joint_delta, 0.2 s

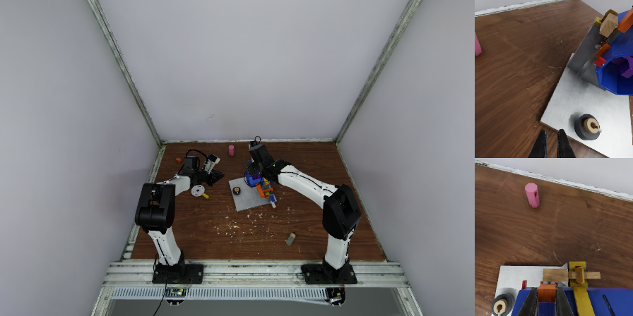R joints 38 109 90 -25 18 16, 439 -14 181, 71 19 -68, 26 -97 0, 17. L joints -4 107 60 1 47 18, 429 148 101, 41 -77 -49, -76 -58 29, 12. Camera -130 49 910, 64 2 -77, 0 -100 -2

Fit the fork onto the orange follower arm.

R499501497503498500485 L500500500500500500499
